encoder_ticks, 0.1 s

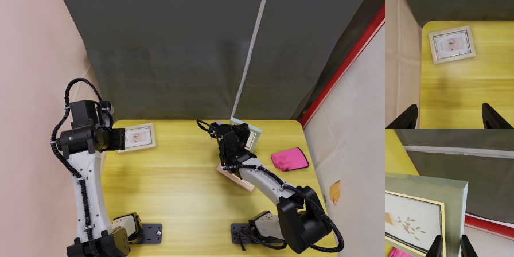R joints 28 77 42 -2 52 -62, 360 -187 170, 81 -46 -37, 35 -14 93, 22. L joints 15 70 86 -78 7 13, 259 279 274, 48 1 -87, 1 -100 0, 70. Camera -108 13 966, 51 0 -86, 0 -100 0
2369,2922,2521,2028,2635,1340,22,2218,2844,3026,1163,2125,2195,70

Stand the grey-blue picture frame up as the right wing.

2370,2932,2507,2070,2637,1351,0,2218,2844,3026,1163,2125,2195,70
